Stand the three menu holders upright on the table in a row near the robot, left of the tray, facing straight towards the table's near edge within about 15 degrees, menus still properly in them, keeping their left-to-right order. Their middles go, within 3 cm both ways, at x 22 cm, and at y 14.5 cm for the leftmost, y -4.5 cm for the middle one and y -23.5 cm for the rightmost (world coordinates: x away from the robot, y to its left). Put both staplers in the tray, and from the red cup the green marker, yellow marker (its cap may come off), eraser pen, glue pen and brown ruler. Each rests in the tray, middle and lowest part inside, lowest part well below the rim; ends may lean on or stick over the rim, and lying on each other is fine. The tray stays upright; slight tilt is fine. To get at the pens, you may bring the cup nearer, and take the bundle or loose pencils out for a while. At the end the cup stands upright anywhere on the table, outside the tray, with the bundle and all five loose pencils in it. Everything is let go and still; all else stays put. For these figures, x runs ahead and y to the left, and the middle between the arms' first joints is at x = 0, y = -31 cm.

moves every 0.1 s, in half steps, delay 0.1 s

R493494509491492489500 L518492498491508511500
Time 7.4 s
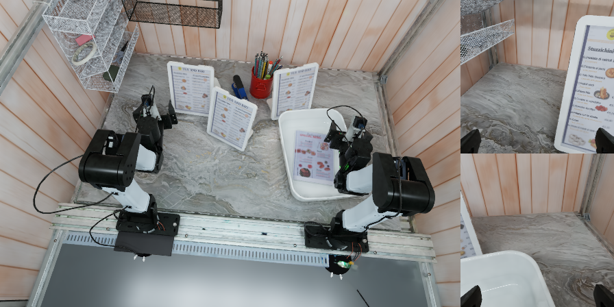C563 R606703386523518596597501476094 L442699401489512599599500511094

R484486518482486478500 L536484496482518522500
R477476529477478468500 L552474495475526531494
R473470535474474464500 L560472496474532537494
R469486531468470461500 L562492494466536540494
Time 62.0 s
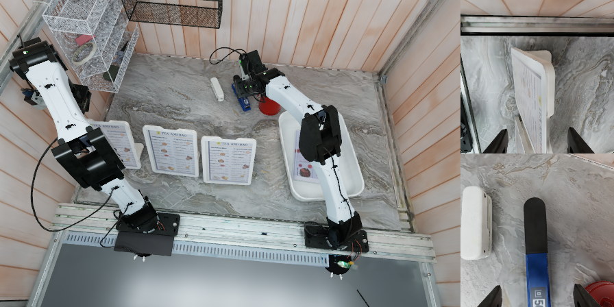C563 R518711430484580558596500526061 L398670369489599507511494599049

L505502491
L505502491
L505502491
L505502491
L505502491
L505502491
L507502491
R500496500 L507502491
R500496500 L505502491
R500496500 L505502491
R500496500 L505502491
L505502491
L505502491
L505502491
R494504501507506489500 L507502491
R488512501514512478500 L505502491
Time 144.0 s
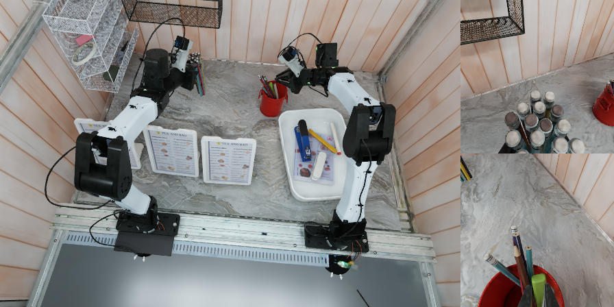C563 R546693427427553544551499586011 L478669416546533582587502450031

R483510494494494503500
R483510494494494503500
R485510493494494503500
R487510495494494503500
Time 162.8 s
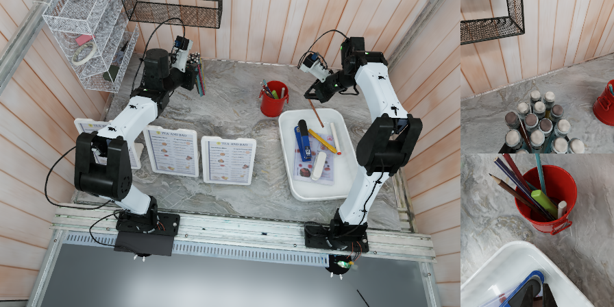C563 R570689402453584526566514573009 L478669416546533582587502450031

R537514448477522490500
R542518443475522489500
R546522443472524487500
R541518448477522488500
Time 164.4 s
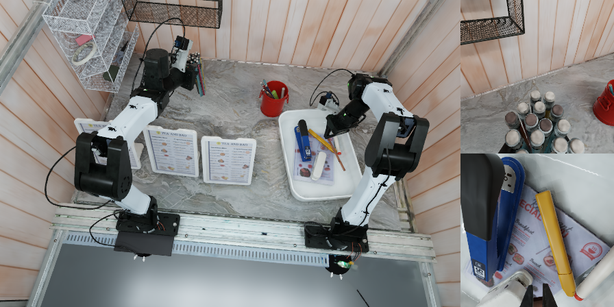C563 R591716378475597493589526537009 L478669416546533582587502450031

R506532495496504496500
R506526495
R503524494
R503522492
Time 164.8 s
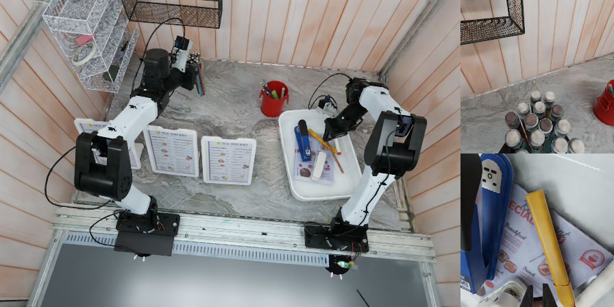C563 R591720378476597494589525537009 L478669416546533582587502450031

R503522492
R503522492
R503518492
R503512490
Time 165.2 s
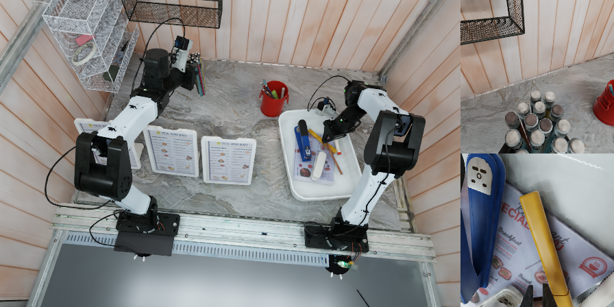C563 R591723378476597494590525537009 L478669416546533582587502450031

R503506492
R503504490496502500514
R503504490494502501511
R501504488494502501507
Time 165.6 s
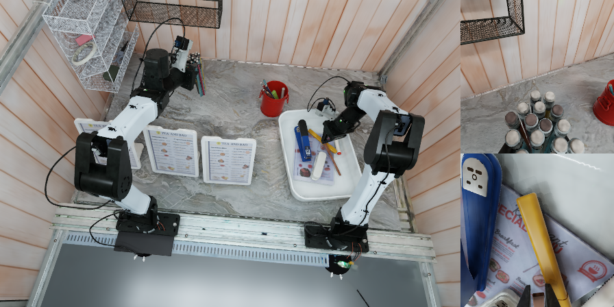C563 R592723378476597494590524537021 L478669416546533582587502450031

R501504488
R499502490
R499500492
R499500494
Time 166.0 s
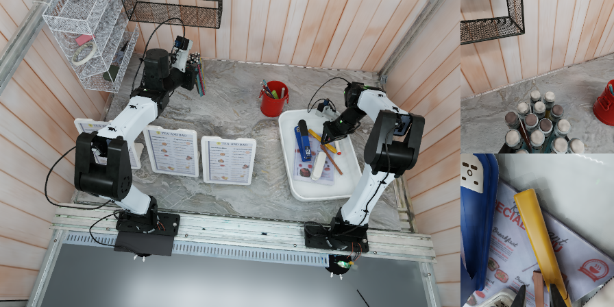C563 R592724377476597493590525536020 L478669416546533582587502450031

R500500496
hold
hold
hold
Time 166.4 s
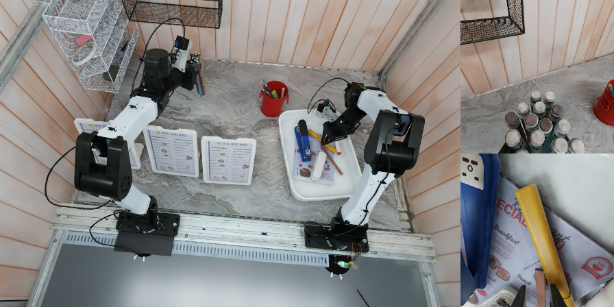C563 R592724377476597492590526536020 L478669416546533582587502450031

hold
R500470500
R500440500
R482412520503504492500
R466394540508510485500
R447406550512514479500
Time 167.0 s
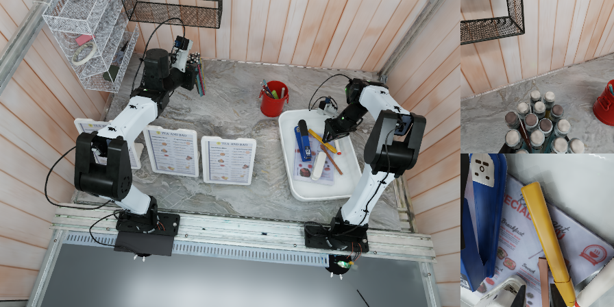C563 R591718378477597491591525534020 L478669416546533582587502450031

R433426549512518477500
R435444549512522477500
R462462538510522483500
R465470546512524485495
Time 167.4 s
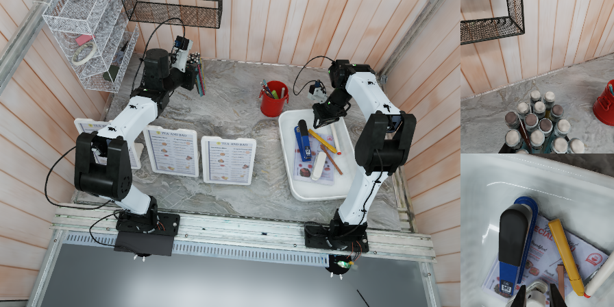C563 R580707386487599497594513530020 L478669416546533582587502450031

R459472551514526484495
R449466566520528482500
R453468551519520488500
R455468553521522490500
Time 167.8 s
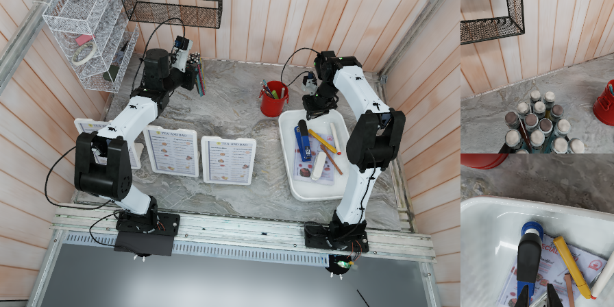C563 R571704394496600505598503521016 L478669416546533582587502450031

R460470560523524490500
R453466573527528489500
R444464580531528491500
R444464580531528493500
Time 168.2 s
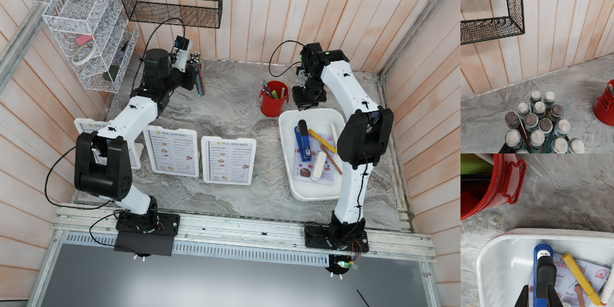C563 R565701402501599513599497510016 L478669416546533582587502450031

R454466579532528495500
R465470572528526495500
R474474563526522497500
R477476553522518498500
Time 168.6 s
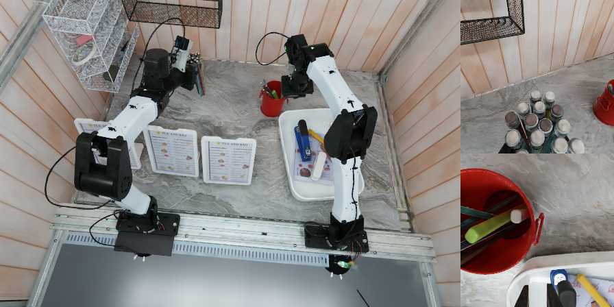C563 R558699412506597524600494498016 L478669416546533582587502450031

R480478544520516498500
R482478538518512498500
R485480532516510498500
R485480530516508498500
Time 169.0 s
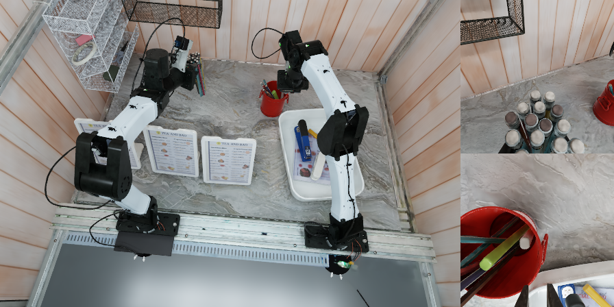C563 R556698416508596528599494492016 L478669416546533582587502450031

R485480530516506498500
R483480530516506498500
R483480530516506498500
R485482528514504499500
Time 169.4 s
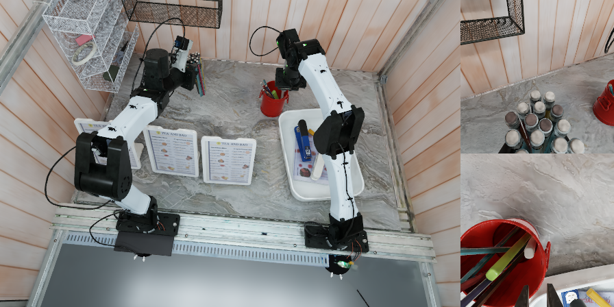C563 R555698419510595530599494488016 L478669416546533582587502450031

R488484521512504499500
R492484515510502499500
R493484511510502499500
R491482513510500499500
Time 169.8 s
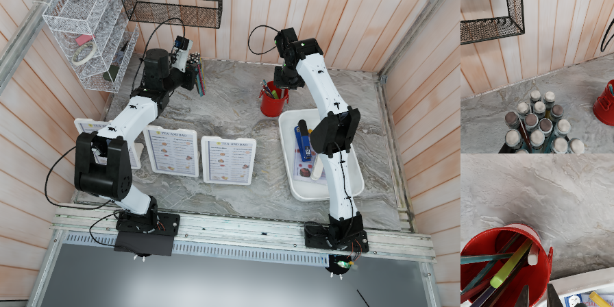C563 R555698420510595531599494487016 L478669416546533582587502450031

R492482515510500499500
R491482513510500499500
R495490509508500499500
R498498504
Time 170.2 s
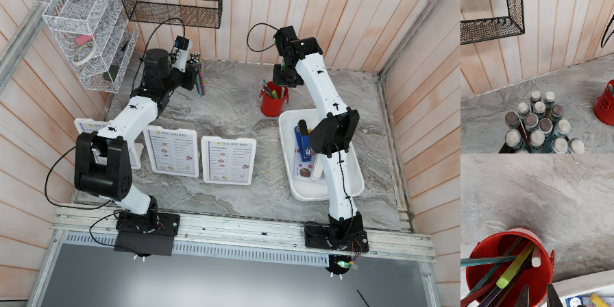C563 R553696422511593534599493486016 L478669416546533582587502450031

R500494504
R501478506506500503500
R500476504506500503500
R500478502506500503500
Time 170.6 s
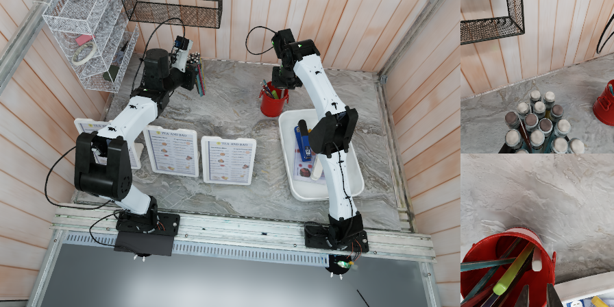C563 R553699422512594533599492486016 L478669416546533582587502450031

R500480502
R500484500
R502494498
hold
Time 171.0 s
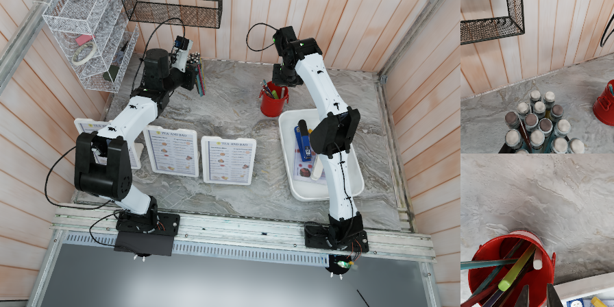C563 R553696422511593536599494486016 L478669416546533582587502450031

hold
hold
R500504498
R500506498
R500504498
R500504498
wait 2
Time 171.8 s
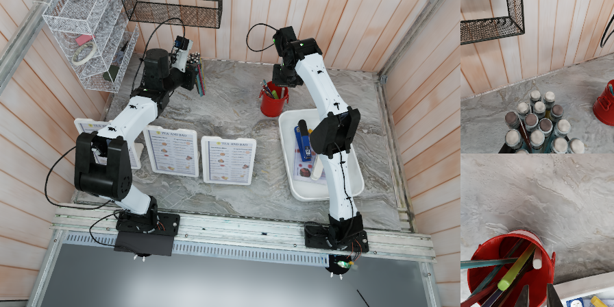C563 R553696422511593536599494486016 L478669416546533582587502450031

R499516490498498498500
R500532482496496496500
R500532484496496496500
R494518499
R491508513506496499500
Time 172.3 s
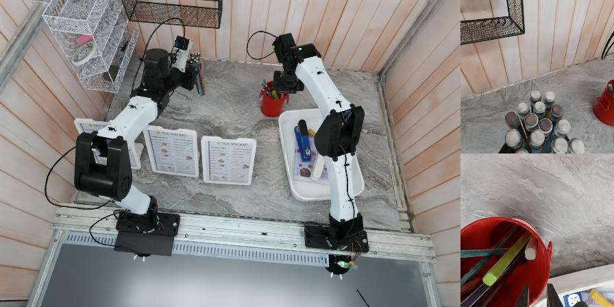C563 R555701418512594531599491487016 L478669416546533582587502450031

R491508513
R494512517
R496520519
R497520514
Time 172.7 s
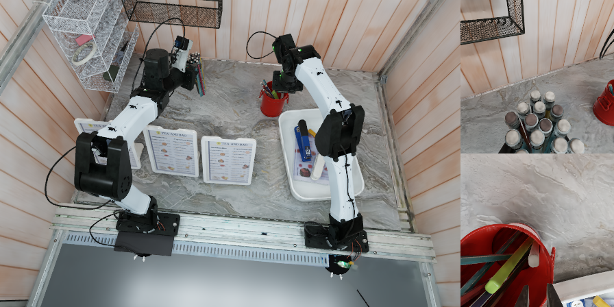C563 R554701420512593534599493487016 L478669416546533582587502450031

R500528516
R500534518
R500538518
R498544520
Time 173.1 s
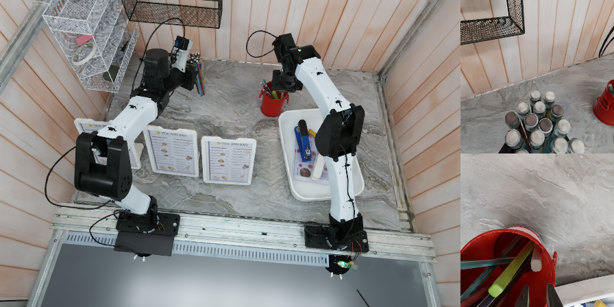C563 R554701421511593535599493487016 L478669416546533582587502450031

R498548520
R500548522
R502544518
R500538516
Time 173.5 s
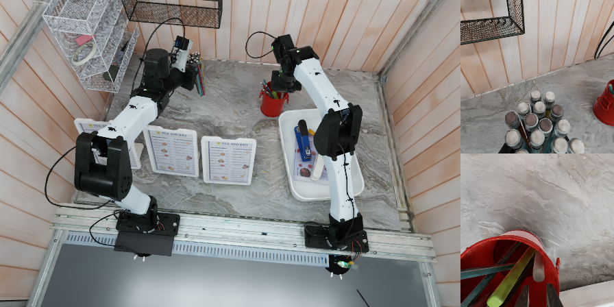C563 R554704423511593535599493488016 L478669416546533582587502450031

R499534512
R497534510
R497534510
R499534508
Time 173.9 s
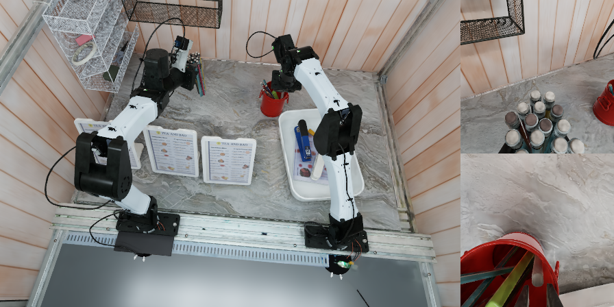C563 R554704423511593535599493488016 L478669416546533582587502450031

R499530506
R500518502
R500506502
hold
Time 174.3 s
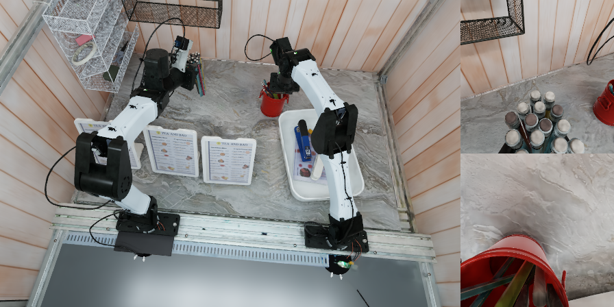C563 R553708424512593534599492489016 L478669416546533582587502450031

hold
R502500500500502500495
R500500500500502500495
R500502500500502500493
R500500500500502500495
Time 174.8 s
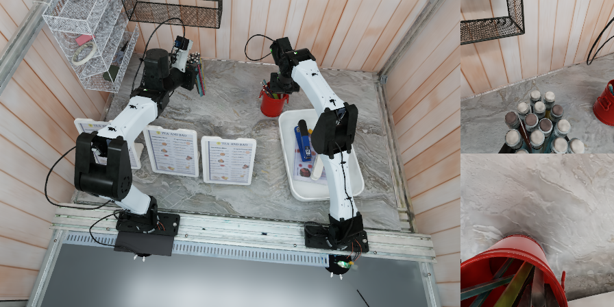C563 R553708424512593534599492489011 L478669416546533582587502450031

R498482498500500500495
R494460497500500500495
R493434493506500503495
R496422484512502503505
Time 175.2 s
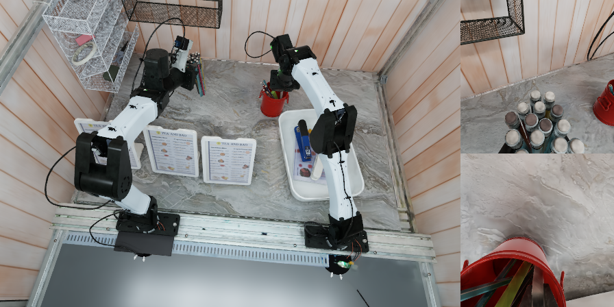C563 R553702426511592537599493489010 L478669416546533582587502450031

R503412472515502505500
R505380469523502506500
R501350474531502509500
R497342474533502509500
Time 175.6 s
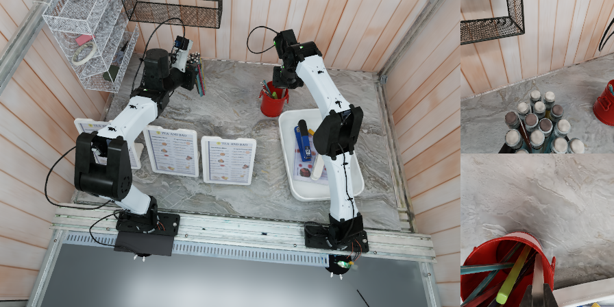C563 R554695423510592539599494488010 L478669416546533582587502450031

R497370474527502505500
R497396472519500504500
R498428478512500503500
R500448482508502501500
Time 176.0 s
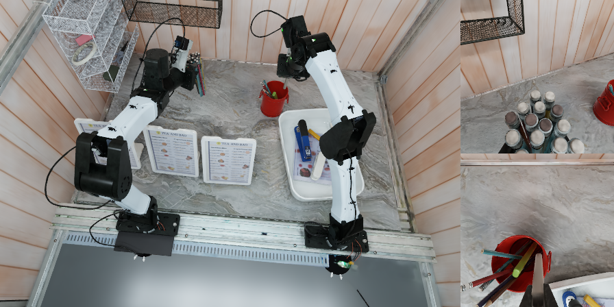C563 R554680421507587549599499488010 L478669416546533582587502450031

R500458484508502501500
R499460486508502501500
R499462488508500501500
R499462488508500501500
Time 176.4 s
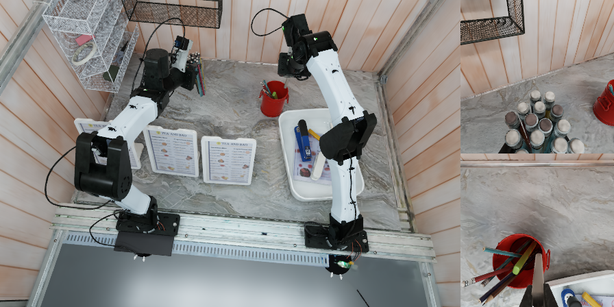C563 R554678420507587549599498488010 L478669416546533582587502450031

R497464488508500501500
R499476492
R500494496
R500510502
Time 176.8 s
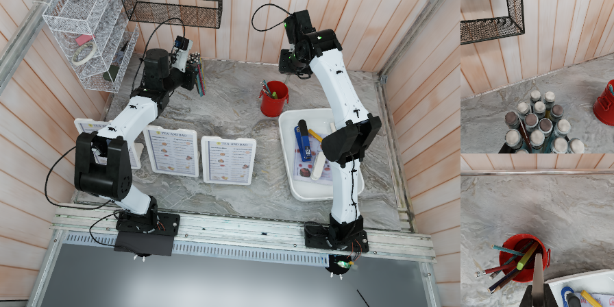C563 R554672418507585553599500488010 L478669416546533582587502450031

R499514506
R499510506
R499508506
R499510506
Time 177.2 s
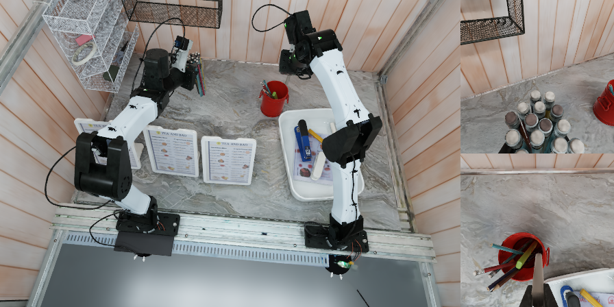C563 R554672418507585552599500488010 L478669416546533582587502450031

R499508506
R500508504
R500510504
R500510504
R500508504
R500508502
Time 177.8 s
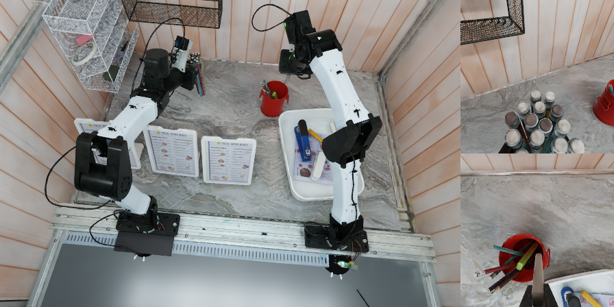C563 R554672418507585553599500488010 L478669416546533582587502450031

R500504502
hold
R502496500
R502496500
R500496500
R517490474492500499507
R537486452483498496500
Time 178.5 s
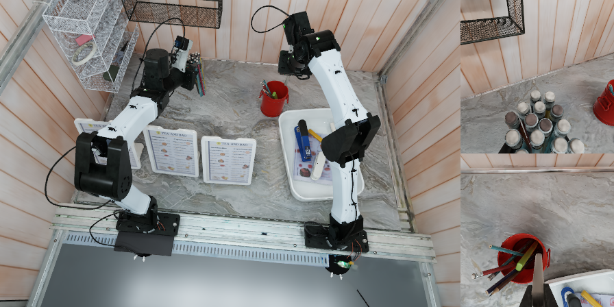C563 R554674418507585552599499488010 L478669416546533582587502450031

R544484439479498494500
R552490424475496495500
R553490412473494495500
R554492400470492497500
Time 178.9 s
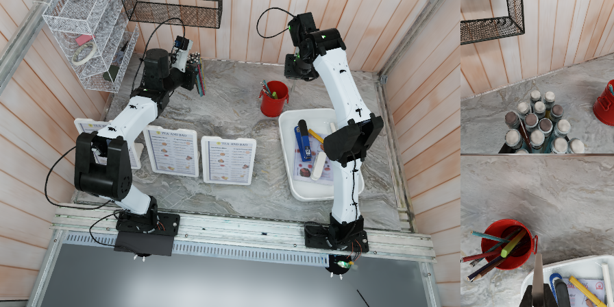C563 R561676411511591541599494487010 L478669416546533582587502450031

R542488417476492499500
R540500419474492499500
R541512415472492499500
R546522405466492500500
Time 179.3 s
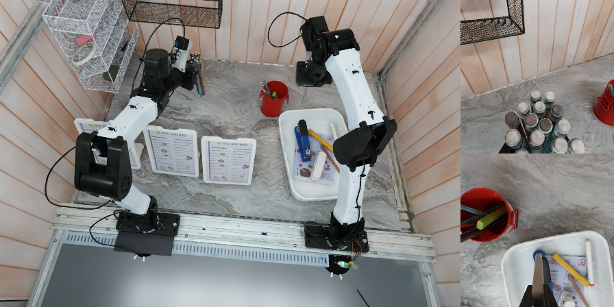C563 R568677401512595529599490490010 L478669416546533582587502450031

R538510420474494503500
R538506422476494504500
R538512418474492505500
R543518409468492505500
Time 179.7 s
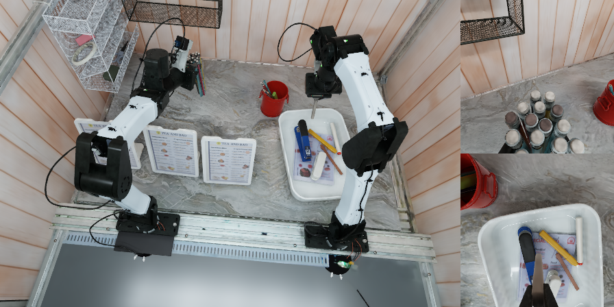C563 R575681393513598518599489491010 L478669416546533582587502450031

R534512424474492505500
R532512422475492509500
R533516414473492511500
R538520406469492513500
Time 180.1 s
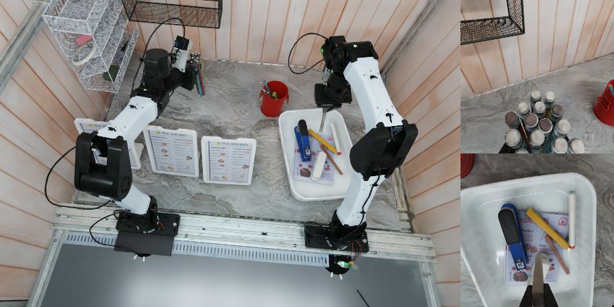C563 R582686383511599503599489494010 L478669416546533582587502450031

R530512420473494511500
R530514420473494515500
R529518415472494517500
R534524402470494519500
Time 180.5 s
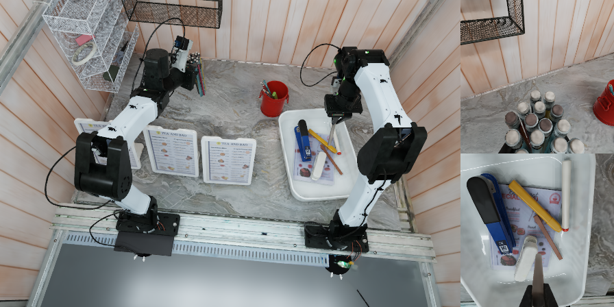C563 R590691374507599491600493495010 L478669416546533582587502450031

R526512417476494517500
R520516422478494518500
R518524422478494520500
R516528424478494520500
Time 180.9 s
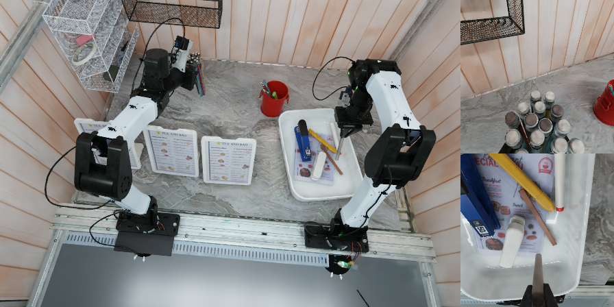C563 R596696364501598479600498495010 L478669416546533582587502450031

R510538441484494518500
R502546458492494515500
R493554469495494511500
R488554481499496510500
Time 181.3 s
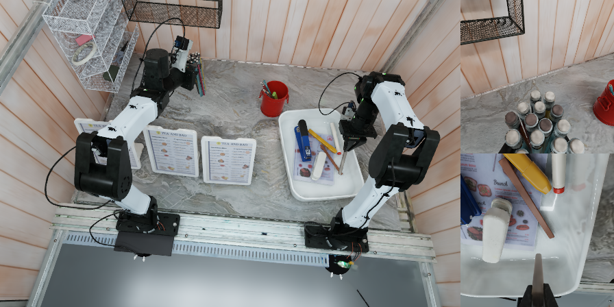C563 R600704358496596471600502494010 L478669416546533582587502450031

R490544501503496508500
R491538513503498508500
R491526509499498506500
R490530503495498507500
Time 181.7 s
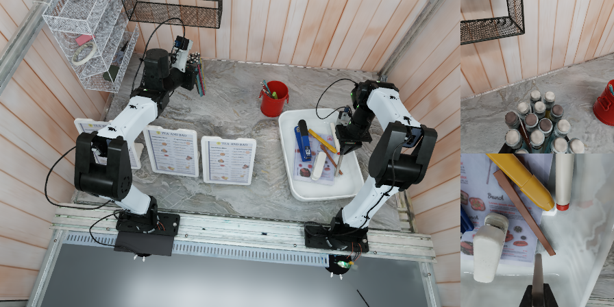C563 R600711360496597474600503496010 L478669416546533582587502450031

R490526499493498507500
R492526501493498507500
R492524497491498507500
R492518497493498507500
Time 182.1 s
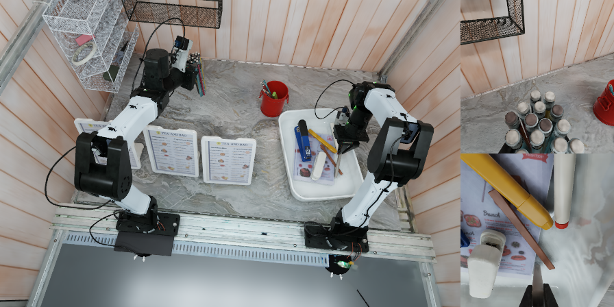C563 R601716363496596474600503496010 L478669416546533582587502450031

R492514497495498507500
R492514497495498507500
R492514497495498507500
R492516497495498507500
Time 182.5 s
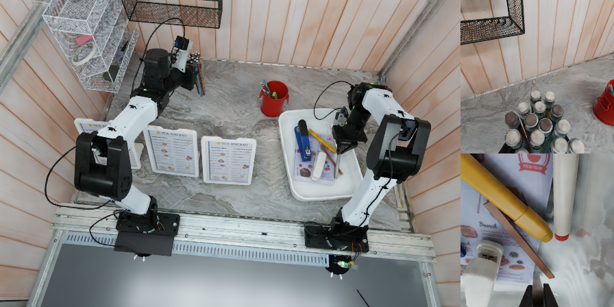C563 R601718364496596474600503496010 L478669416546533582587502450031

R491510495495498507500
R491506491495498507500
R489502489495498507500
R489500489495498507514
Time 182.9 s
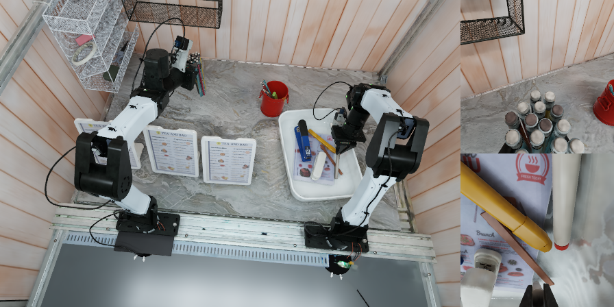C563 R601719365496596474600503496010 L478669416546533582587502450031

R489500489495498507511
R491500487495500507505
R491498487495500507500
R493498487495500507500
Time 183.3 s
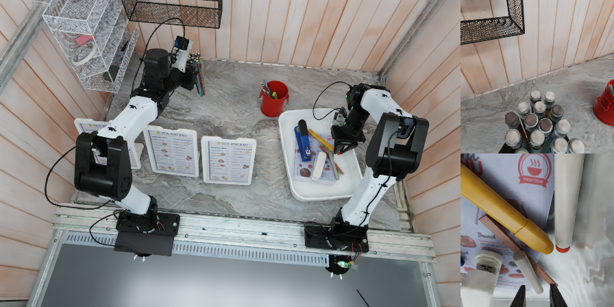C563 R600720365495596474600504496020 L478669416546533582587502450031

R493498487494500505500
R495498486494500503500
R497500490
R499500492
